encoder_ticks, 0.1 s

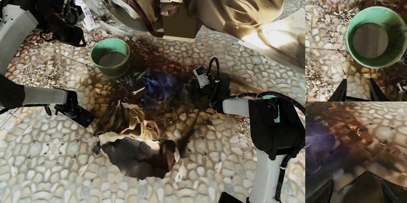R joints 36 133 73 27 -22 -15, 423 -13 14, 41 76 -50, 88 -47 2, 76. L joints 17 62 67 -71 3 6, 225 460 226, 41 7 -91, 18 -98 0, 34. Camera -86 -83 718, 40 25 -88, 50 -86 -2
2459,3564,2882,2357,1802,1881,76,2240,2749,2815,1237,2079,2114,34

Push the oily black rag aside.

2443,3529,2795,2363,1803,1890,75,2276,2683,2697,1315,2060,2070,34
